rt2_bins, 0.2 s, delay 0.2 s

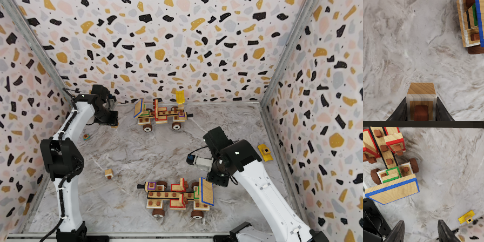R 194 -206 224, 24 11 -97, 93 -31 19, 45. L 510 257 134, 31 -7 -95, -15 -99 2, 30. Camera -118 -107 907, 63 2 -77, 0 -100 -3

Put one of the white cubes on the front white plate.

0 128 128 128 128 128 128 131 98 92 135 128 131 129 255
